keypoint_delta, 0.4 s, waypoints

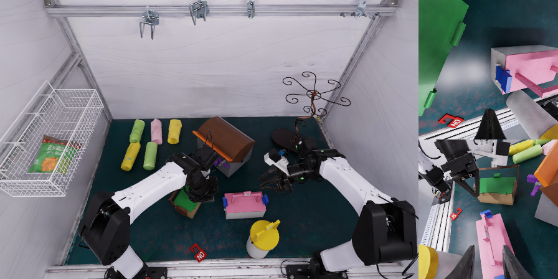R 188 688 394, -88 47 -2, 14 29 95, 34. L 10 747 363, 37 93 2, 93 -37 6, 0. Camera 875, 0 76 65, 100 0 0

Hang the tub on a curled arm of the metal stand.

R500531494500497494487473509
